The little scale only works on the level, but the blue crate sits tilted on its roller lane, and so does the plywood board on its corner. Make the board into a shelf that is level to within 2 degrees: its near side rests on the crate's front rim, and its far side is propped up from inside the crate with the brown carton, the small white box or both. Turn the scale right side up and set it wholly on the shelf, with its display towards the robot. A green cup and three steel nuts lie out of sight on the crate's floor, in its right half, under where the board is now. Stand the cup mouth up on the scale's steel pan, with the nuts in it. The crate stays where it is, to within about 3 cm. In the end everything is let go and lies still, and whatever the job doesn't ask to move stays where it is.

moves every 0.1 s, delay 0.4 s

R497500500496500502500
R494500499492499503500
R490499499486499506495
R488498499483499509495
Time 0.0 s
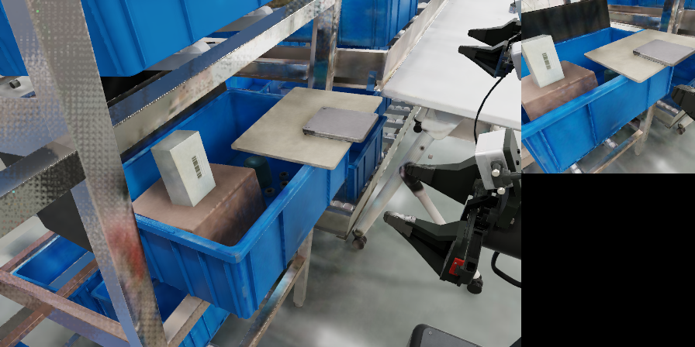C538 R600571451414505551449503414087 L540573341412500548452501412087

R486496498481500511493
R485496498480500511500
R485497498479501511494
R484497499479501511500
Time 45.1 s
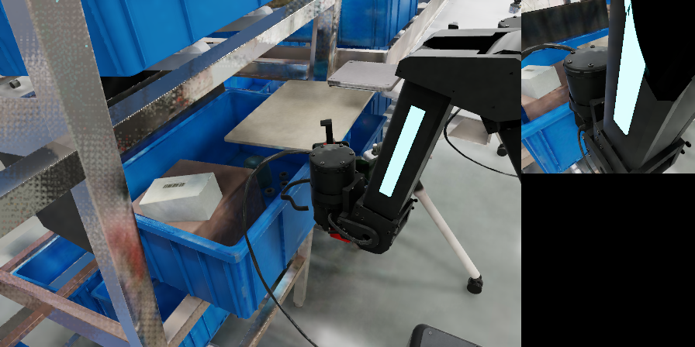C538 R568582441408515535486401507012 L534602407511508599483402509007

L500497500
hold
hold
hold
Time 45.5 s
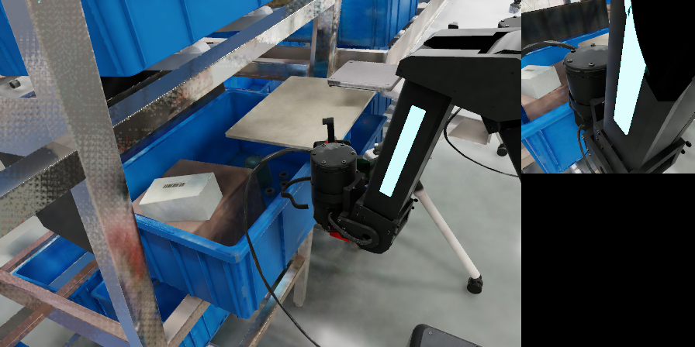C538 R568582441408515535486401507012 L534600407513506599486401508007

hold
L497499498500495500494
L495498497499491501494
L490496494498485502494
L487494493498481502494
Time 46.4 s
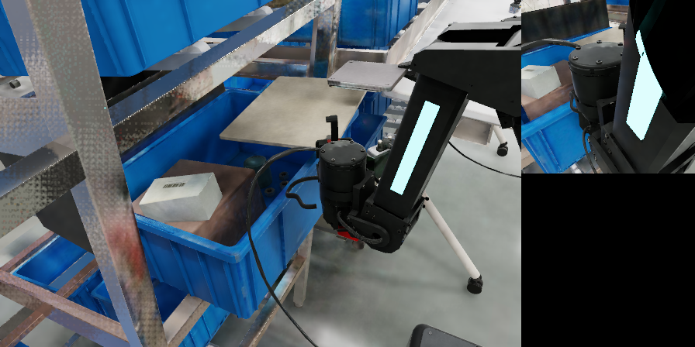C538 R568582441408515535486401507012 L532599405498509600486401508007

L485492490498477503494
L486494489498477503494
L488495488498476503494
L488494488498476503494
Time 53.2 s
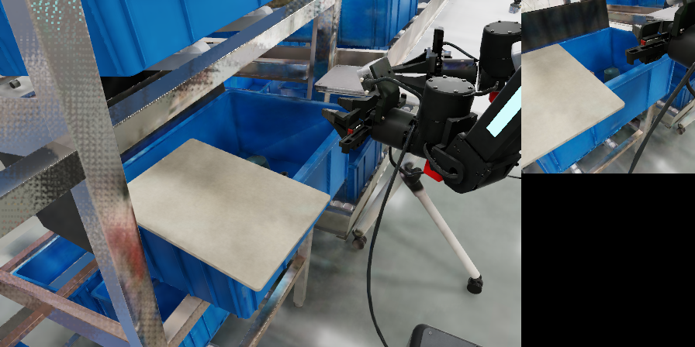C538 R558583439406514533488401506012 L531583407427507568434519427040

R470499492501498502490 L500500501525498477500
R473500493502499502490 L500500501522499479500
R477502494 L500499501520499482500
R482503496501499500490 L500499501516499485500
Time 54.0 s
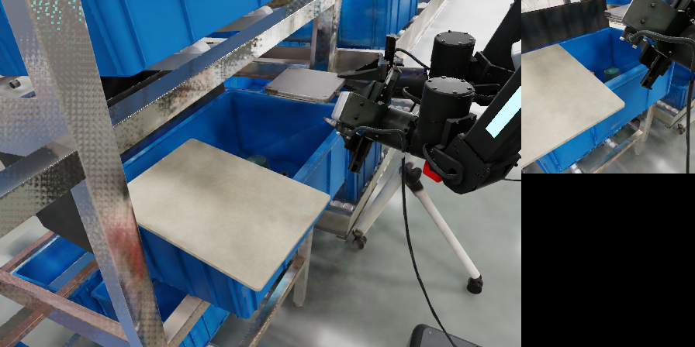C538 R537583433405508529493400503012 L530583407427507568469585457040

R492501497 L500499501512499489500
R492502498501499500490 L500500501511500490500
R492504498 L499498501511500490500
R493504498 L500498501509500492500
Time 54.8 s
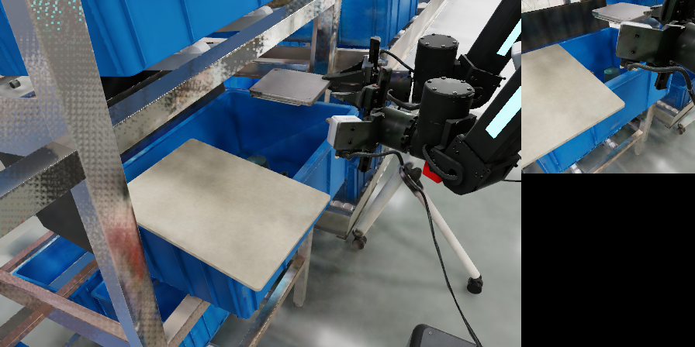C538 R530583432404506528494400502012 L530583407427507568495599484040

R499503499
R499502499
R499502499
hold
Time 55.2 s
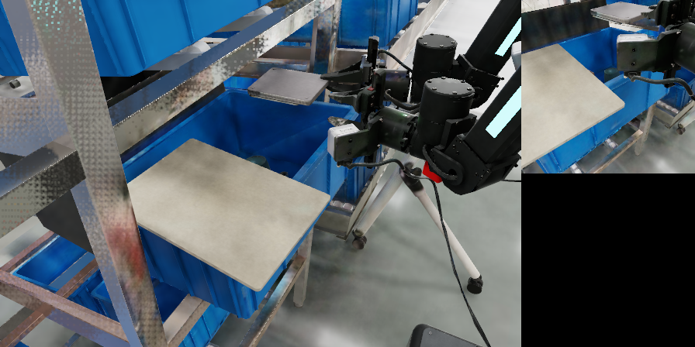C538 R530583431404506528494400502012 L530583407427508568509600498040

hold
hold
hold
L494499506
L488500511
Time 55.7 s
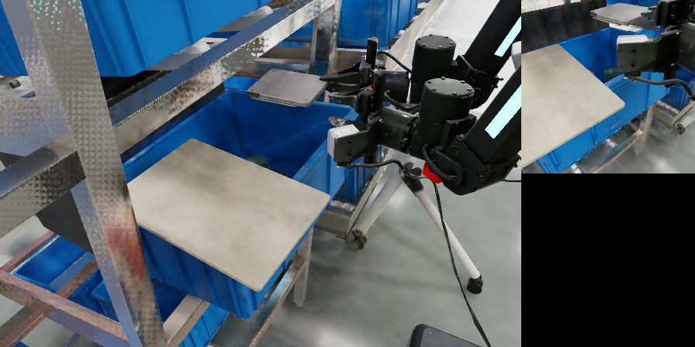C538 R530584431404507527493400501012 L530584407427507568508600498040

L486502513
L488504511
L490504509
L493503505
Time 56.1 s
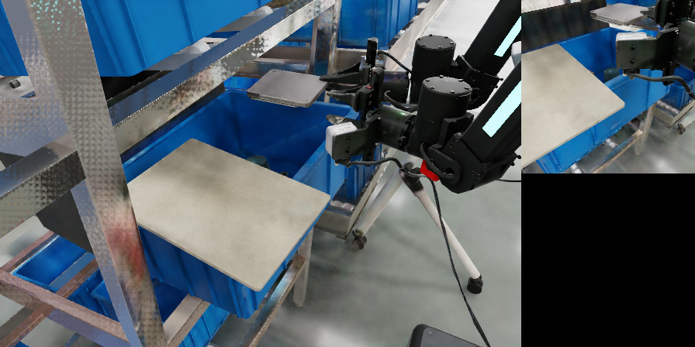C538 R530584431404507527493400501012 L528583409427506568507600499040

L494503504
L494502505
L494503505
L494503505
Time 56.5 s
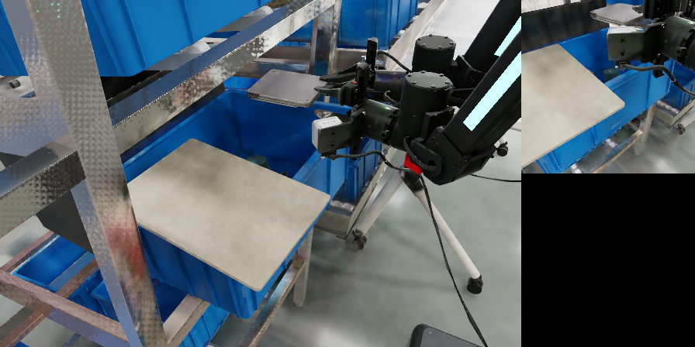C538 R530584431404507527493400501012 L524583413427506568507600499040

L494504505
L495503504
L497503501499500499461
L499502500499500499461
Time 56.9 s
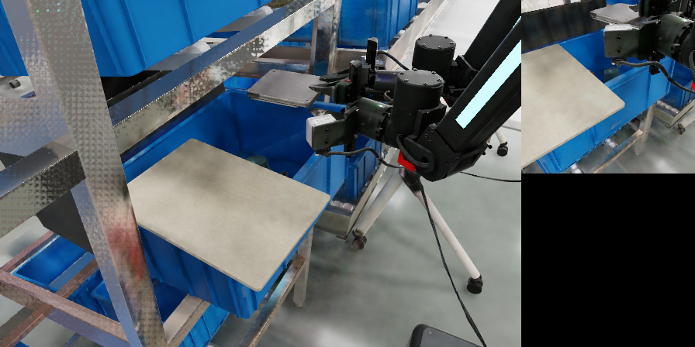C538 R530584431404507527493400501012 L522583414427506568507600499040

L499502500499500499475
L500500500500500499489
L500500500500500499489
L500500500501500500489
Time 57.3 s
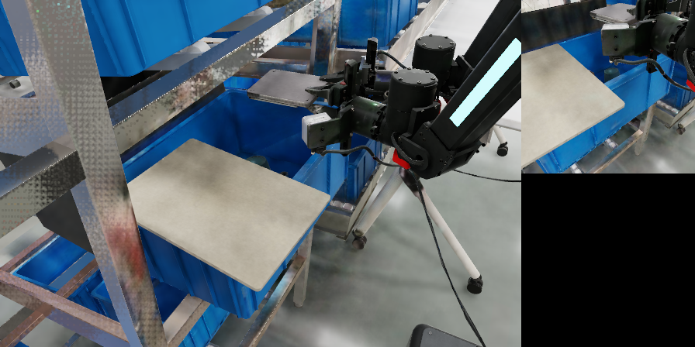C538 R530584431404506527494400501012 L521584415427508568508600498012

hold
hold
hold
hold
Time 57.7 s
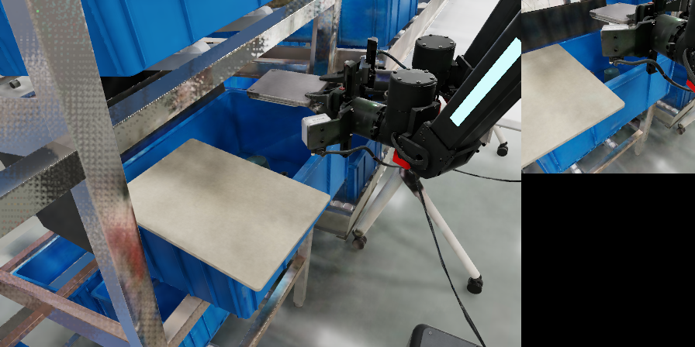C538 R530584431404507527494400502012 L521584415427508568508600497012

R501500500500500500524
R501500500500500500524
R501501500499500500519
R501504500 L499496500
R501504500 L499496500
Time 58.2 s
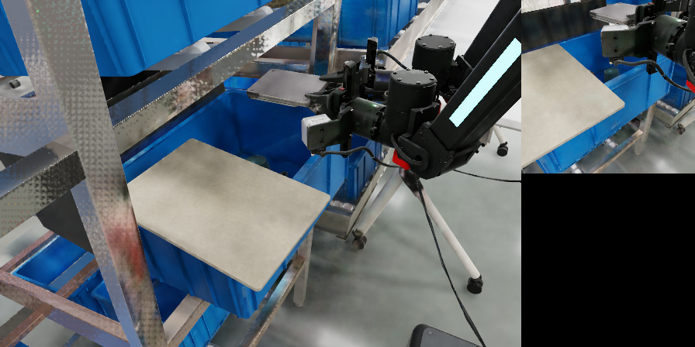C538 R530583431404506527494400501016 L521585415427508568509600498012

R501504500 L499496500
R500503500 L500497500
R512501499 L500497500
R524500497 L500498501
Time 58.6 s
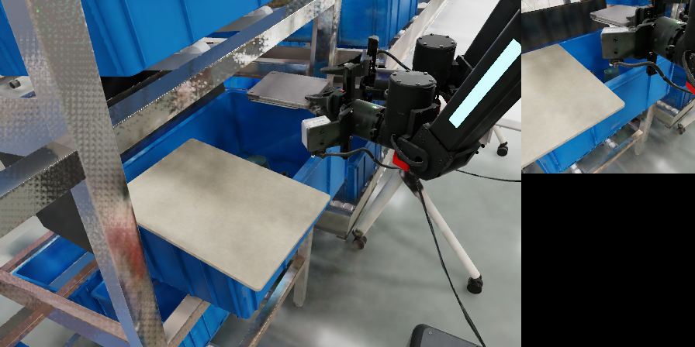C538 R530583431404505527495400502035 L521585415427509568509600497012

R532498497505500498500 L498498492497498501490
R533496498510500496500 L497499483493495501490
R520498502515500493507 L494500470488490503490
R506501504517499491507 L492503462485487503490
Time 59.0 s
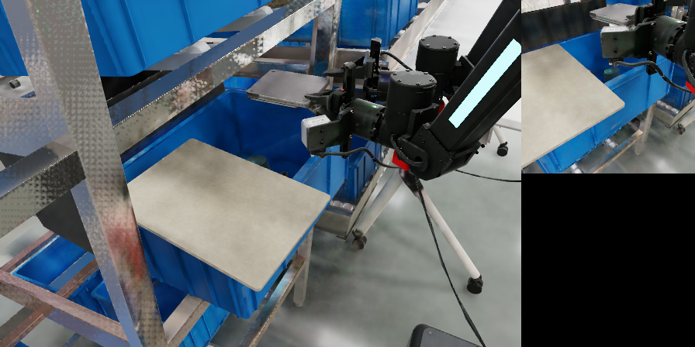C538 R534585431404508527492400502035 L521585415427508568508600498012

R500504504513499492505 L493504471488490502490
R498504504513499492506 L493503470488490503490
R497502504515499491505 L494504466486490503490
R498501504512499493500 L494503470488490503490
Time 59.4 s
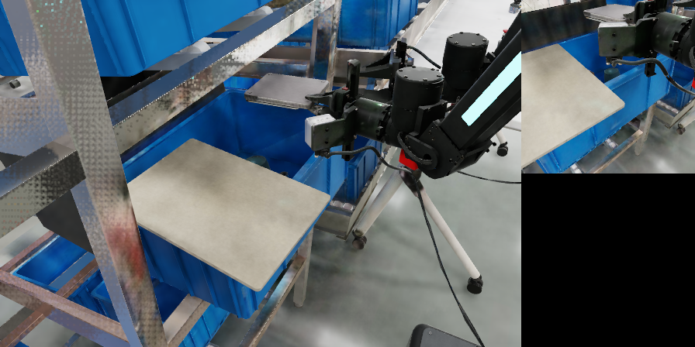C538 R543584431404511528485402487041 L520583406421512560506599489012

R498502504513500492505 L492503469487489503490
R498503505515500491505 L494503465485489503490
R498501504512500493500 L494503470487490502490
R498502505513499492505 L493503468487489502490
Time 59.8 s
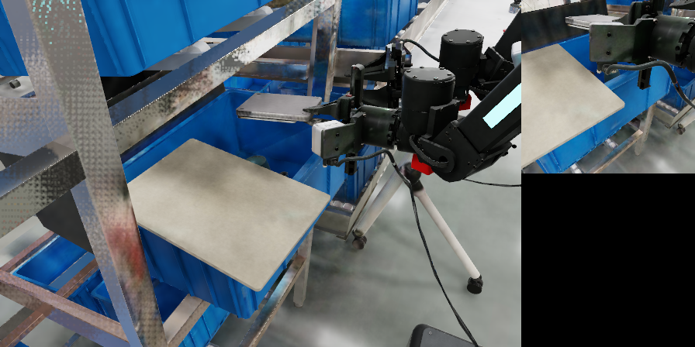C538 R542585432405516528476407472046 L518582395414515549504597477012

R497502506515499491500 L494503465485489503490
R498501505512500493500 L495503470488490502490
R495504506513499492505 L495503474490491502490
R491506508516499490505 L497503477490493501490
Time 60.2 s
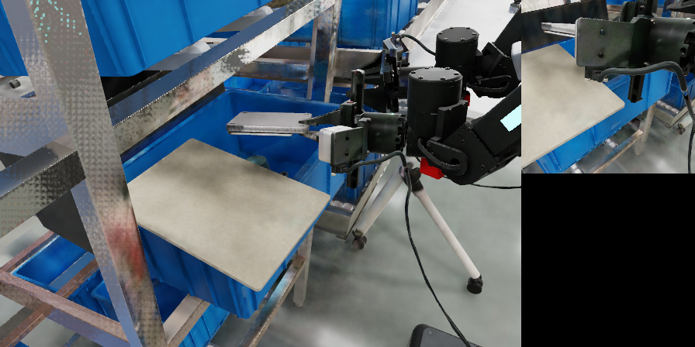C538 R542587433407520530468415458053 L516582386409518537504593464012

R486510509518497488507 L497503482481496504490
R484513510518497486505 L499503490474500506490
R480516510517496486508 L500504496459505509490
R477518510517495485506 L500503497447508512490
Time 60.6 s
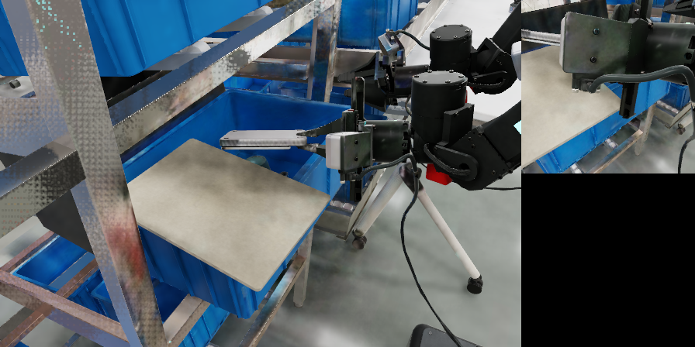C538 R539588435409525532461427444059 L515581376405519526505588454012

R475520510517494485508 L500502498440509514490
R474519510516494485505 L500502498439510514490
R475520510516494485507 L500502498439510514490
R475519510516494485505 L500501498439510514490
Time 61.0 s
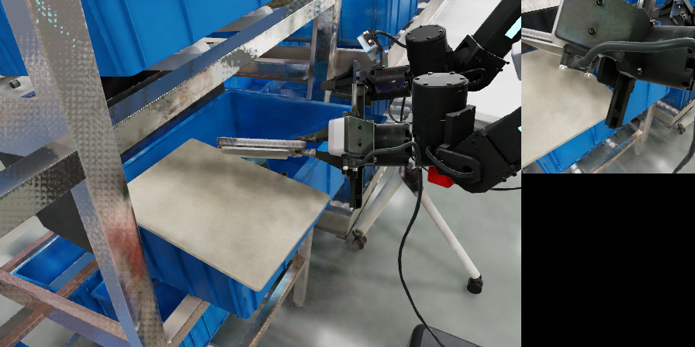C538 R532593438412533534453448429069 L514581374405518523492561421012

R476520510515494485507 L500501499439510515490
R476519511515494486505 L500500499439510515490
R476524511512495484507 L500500499440510515490
R476529512510495482505 L500499499441510515490
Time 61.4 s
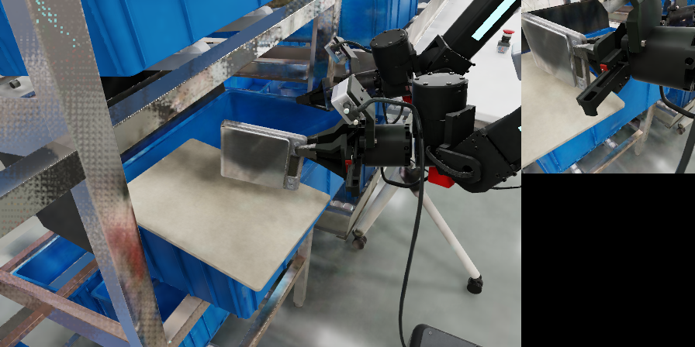C538 R522600441416541535452472417077 L515582374405519524474490404012

R486522509506497487500 L500499499460506510490
R490525508500499486500 L499499499460506510490
R487530508495500484500 L499500499452507512490
R487536509492501482500 L499500499454507511490
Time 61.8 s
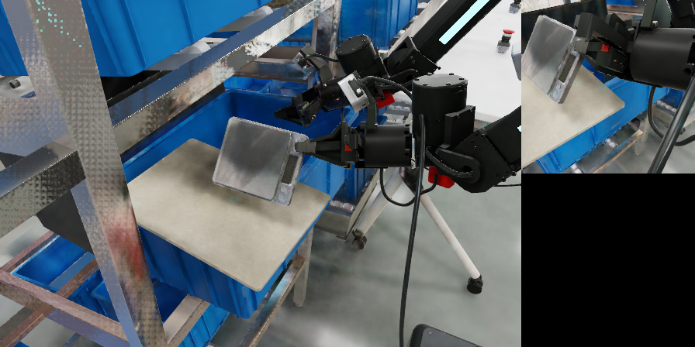C538 R512608445422551536455494411086 L515582374405519524470424442012

R492539509492502482500 L500499499463506509490
R493538509491502483500 L498509497478503503490
R491537509491502485500 L496520496487501498490
R493534510492503487500 L494532494493500494490
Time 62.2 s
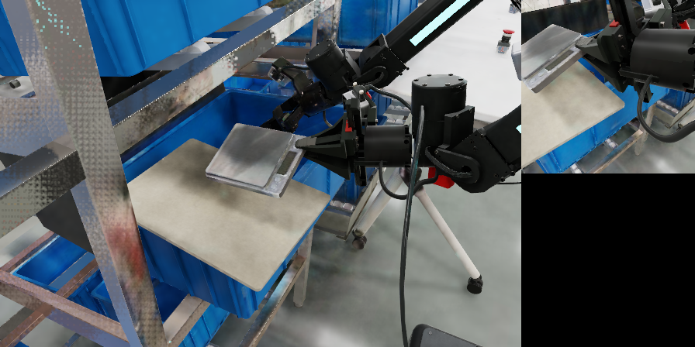C538 R506617448432565534456500410086 L515583374405520524478403492012

R495531509494503488500 L493538494494500492490
R498521504496502492500 L496527496496499494490
R501511501498501496500 L498519498499499496490
R501505500 L498517499500499497490
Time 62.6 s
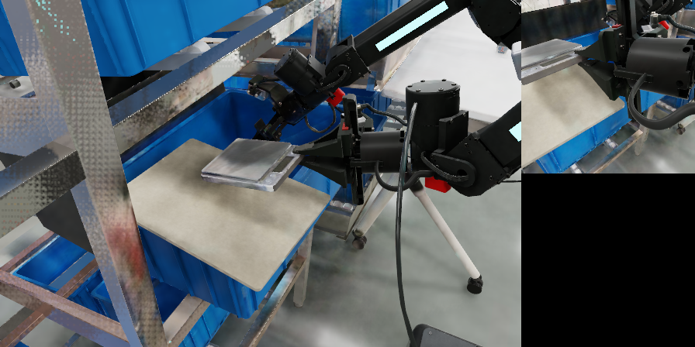C538 R502629452446579528453500411086 L513589374406525522478403513012

R499503501 L498516499498499494514
R499503501 L499511499496499492510
R500503501 L500512499493499488515
R501503500 L501521497489499483508
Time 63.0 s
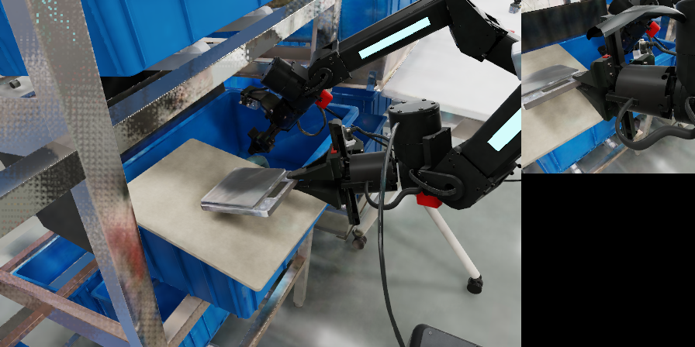C538 R502633452452584527453501412086 L512599372408532521471406518012

L504523495489499483508
L506522494490500485500
L512516491493500490500
L518510488496499494500
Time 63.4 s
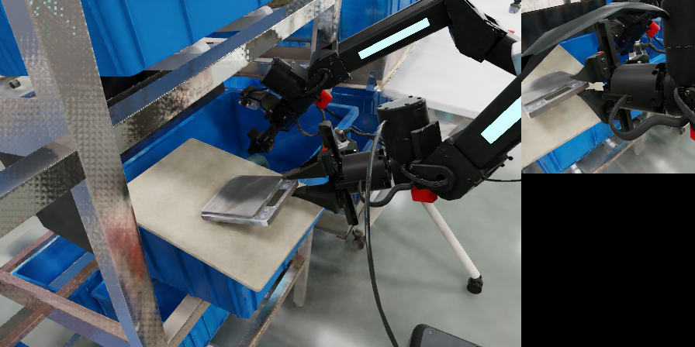C538 R501634452452584526452500412086 L511601373412543518461411523028

L523504486498500497500
L524501484498501499500
L517491487500507502508
L512483492500512503508
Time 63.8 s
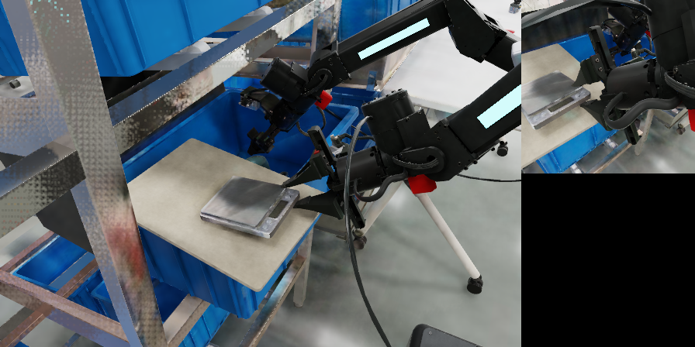C538 R501634452452584526452500412086 L515604371417554516452417529032

L506487497500511502505
L506491499499510501508
L507494497499510501508
L506492497499509501505
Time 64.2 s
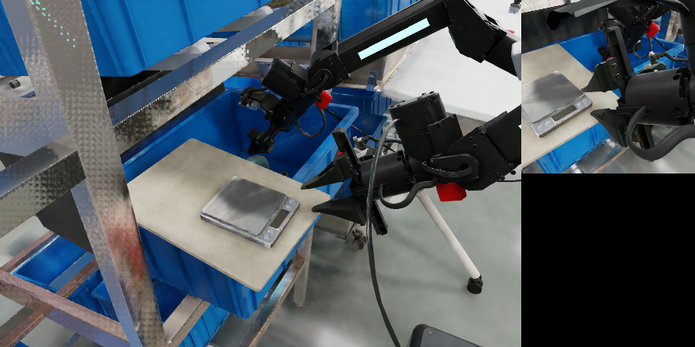C538 R501634452452584526452500412086 L520598368416549523458414530038

L505495498499508500500
L505500498498506499500
L506503498498505499500
L506503498498505499500
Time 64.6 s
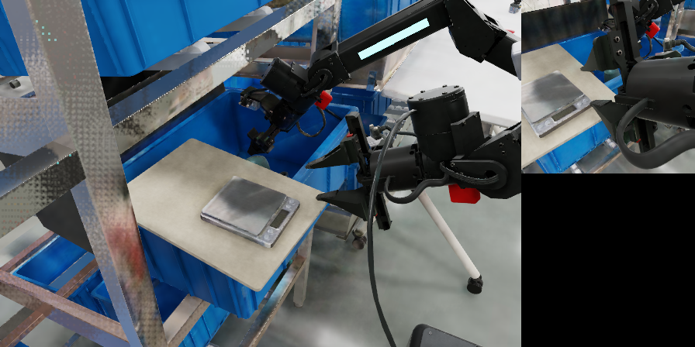C538 R501634452452584526452500412086 L521591368417543534467411532046

L505501498499505499500
L504501498499505499500
L504501498498505498500
L504504498498503498500
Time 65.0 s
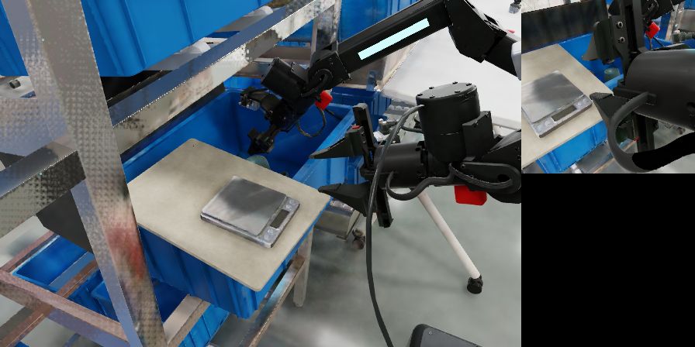C538 R501634452452584526452500412086 L521588368418541540472410533046

L504508499498502497500
L504510499498501497500
L503509498498500497500
L503509498498500497500
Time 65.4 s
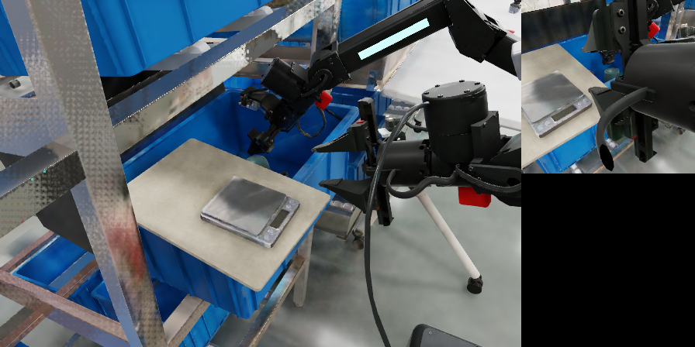C538 R501634452452584526452500412086 L522585367419538544475409533046

L503509498498500497500
L503508498498500497500
L502506499
L501503500
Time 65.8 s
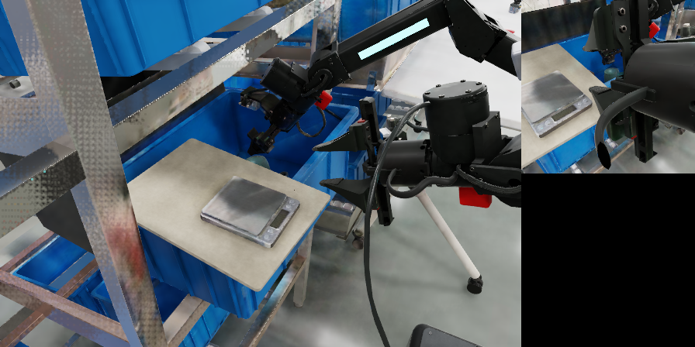C538 R501634452452584526452500412086 L522585367419539545475409534046

hold
hold
hold
R498511503
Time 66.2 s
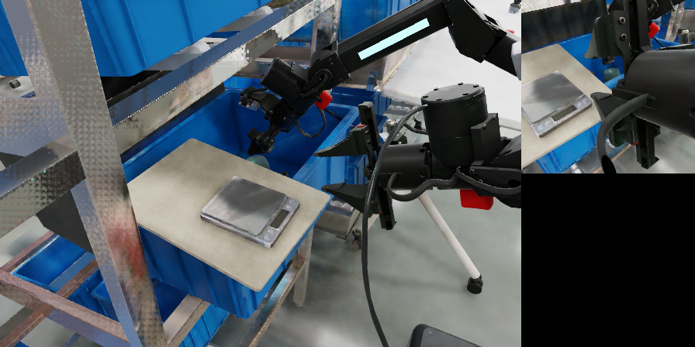C538 R501634452452584526452500412086 L522587367420541544473410535046

R497522506
R496532508
R495536509
R494523506
R494519503
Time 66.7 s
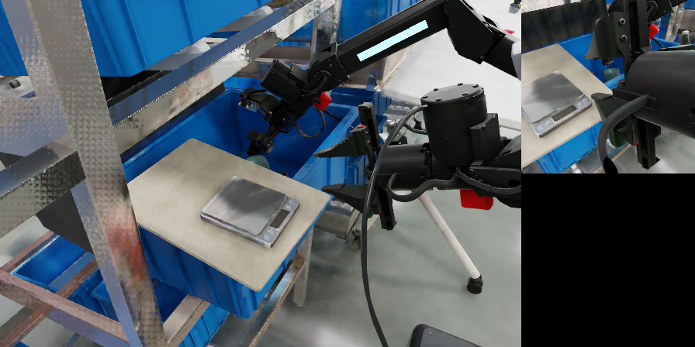C538 R501638453452584527452500412086 L523588367420541544473410535046

R492517502
R494521502
R497523501
R498513501500499499494
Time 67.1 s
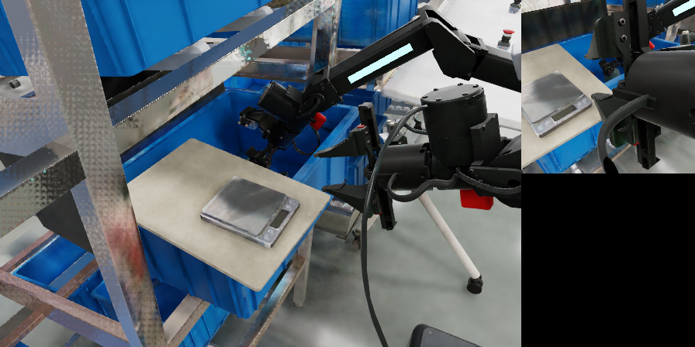C538 R500649456453584527451500413086 L523588367420541544473410535046

R498503500500499500494
R499498500500500500488
R498497500500500500488
R499497500500499500488
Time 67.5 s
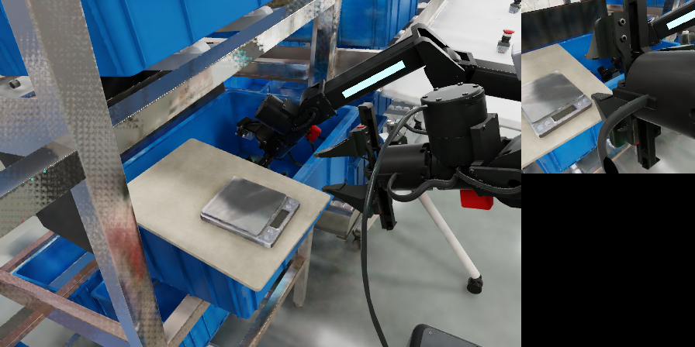C538 R499657456453584527451500413084 L523588367420541544473410535046

R499499500500499500488
R500500499500499500488
R499499499500500500488
R499499499500500500494
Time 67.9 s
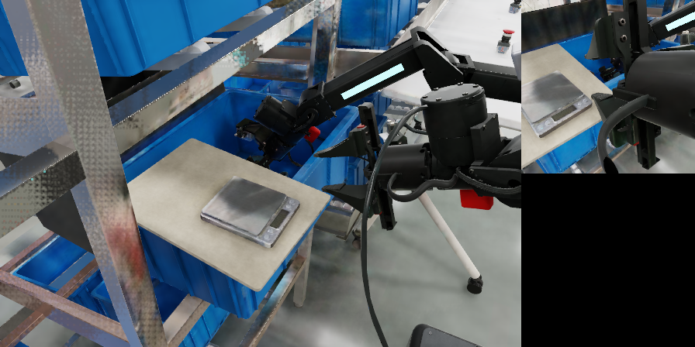C538 R498657457453584527451500413068 L523588367420541544473410535046

R500499499500500500494
R499490498500500500494 L500500505499504501506
R499481497500500500504 L500500510498507503506
R501468495 L500498515496511506506
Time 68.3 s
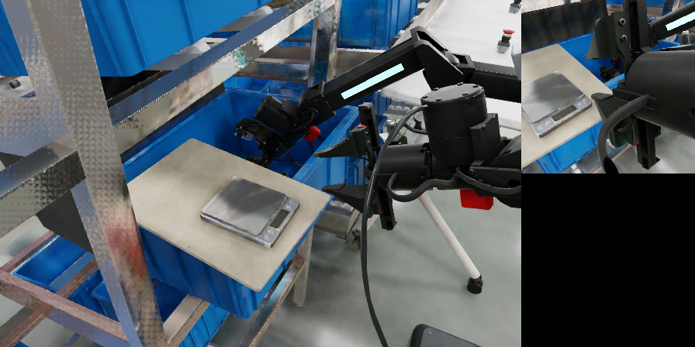C538 R498657457453584526451500413066 L523588367420541544473410535046

R500457494 L500495518496513508500
R499461496501500503500 L500495515497511507500
R501463496502500504500 L500495514497511508500
R506464495502500504500 L500496514496511509500
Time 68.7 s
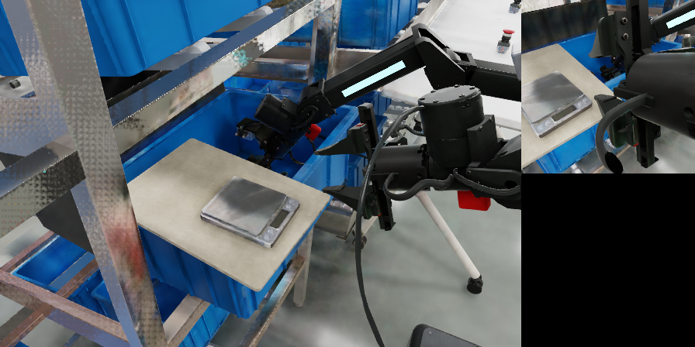C538 R500654455455586525452501412066 L523589370423541549477411540052

R504461495502501504500 L501495515496511509500
R502456495505500509500 L502495516496513510507
R506457494507500513500 L503495518496515511507
R504468497506500511500 L502496513497511509500
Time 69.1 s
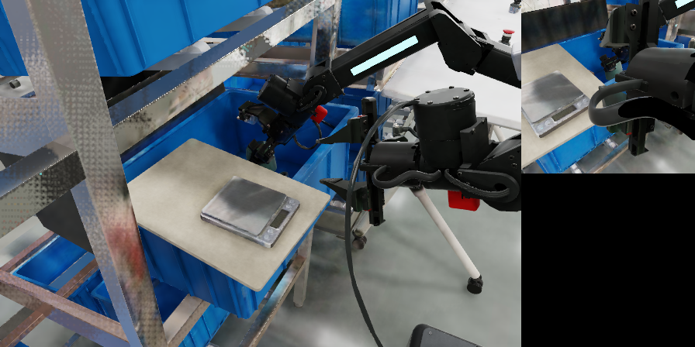C538 R502641452454585525453500412066 L524588376428538558491412546054

R501469499506500512500 L503495513497511510500
R503467499507500514500 L503495515497513512500
R505462498509500516500 L506495517497515514506
R502457497510499519500 L506494517497515516506
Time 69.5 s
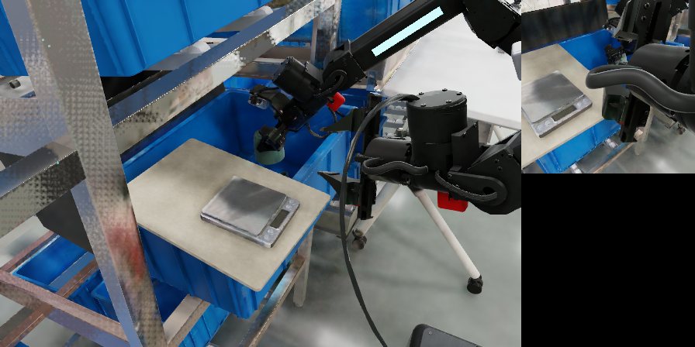C538 R505629449445579528454500411066 L525588382435534568507414550060

R505454496509499519500 L506494515497514516506
R509453495509499519500 L506495513497513515500
R507459496507499516500 L505496509498510512500
R509461493506498513500 L505496508498510511500
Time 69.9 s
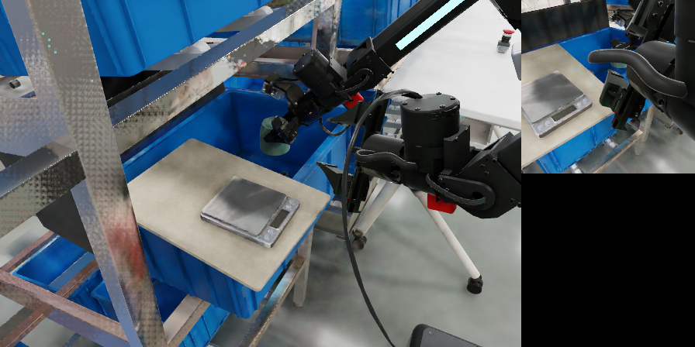C538 R509620447434568532456500410066 L527587387443528577528418550065

R516462491504497510500 L506497509498510512500
R515466491504497509500 L505497508499509512500
R515467489503496508500 L506497507499509512506
R519468486502494506500 L507497507499509513506
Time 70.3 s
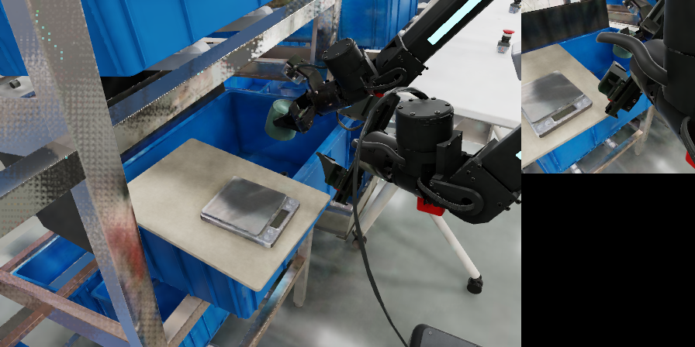C538 R514608444423554535459500409066 L529587392452523584546425547067

R518470486501494504500 L506497506499508512500
R517470483500493502500 L506498506499508512500
R521474480499492498500 L507498506499508513500
R523477479499491496500 L507499505499508513500
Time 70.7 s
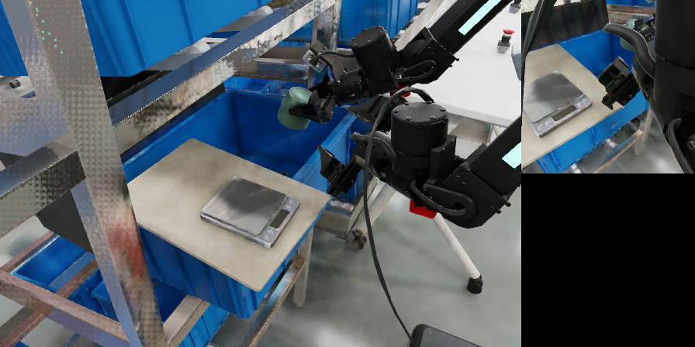C538 R522599439418549531465501407066 L532586395460518590561433541072

R523479478499490493500 L508499505500509514506
R525481476498488490500 L509499506500510516506
R518486482498491492500 L507498504500508512500
R516487483498492492500 L507498503500507512500
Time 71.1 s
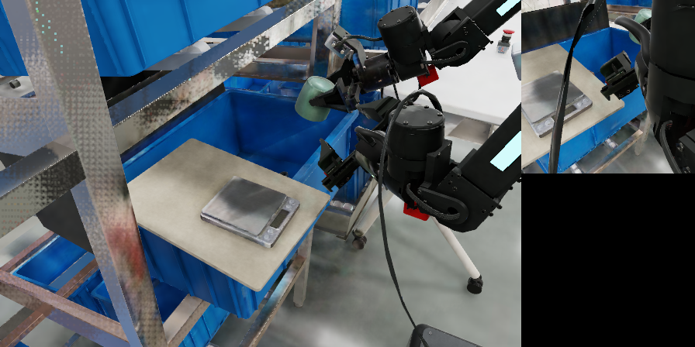C538 R530590432417550523474501403066 L534586397467514593574442535072

R516486483499492493500 L507500502500507513500
R516483482499492494500 L508501502500507513500
R508486490499495497500 L504499501500504508500
R506489493499496497500 L505499501501504509506
